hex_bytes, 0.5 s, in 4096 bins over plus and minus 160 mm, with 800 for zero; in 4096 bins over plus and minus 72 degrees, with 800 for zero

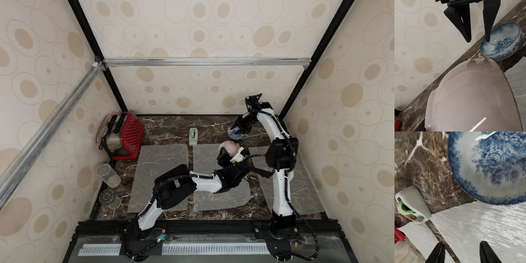R 222 752 623, -48 86 15, 73 49 -47, 32. L 158 740 465, 0 18 98, 72 68 -13, 58. Camera 881, 0 77 63, 100 0 0

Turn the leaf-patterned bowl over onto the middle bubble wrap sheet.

85F74595B6799E14C0AA764D90F6547BF7F5B6ED06
